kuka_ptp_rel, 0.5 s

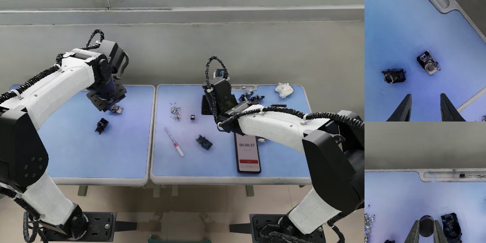R joints 34 105 59 -2 21 27, 411 -104 63, 71 6 -70, 1 -100 -8, 18. L joints -15 108 85 -60 -13 -59, 376 247 91, 18 18 -97, 70 -71 0, 36. Camera 2 -1 703, 45 1 -89, 1 -100 0

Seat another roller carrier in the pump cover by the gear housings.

R: PTP_REL {A1 -1.43, A2 -1.20, A3 -8.17, A4 6.69, A5 -1.10, A6 -1.05}
R: GRIP(4.0)
L: GRIP(37.1)
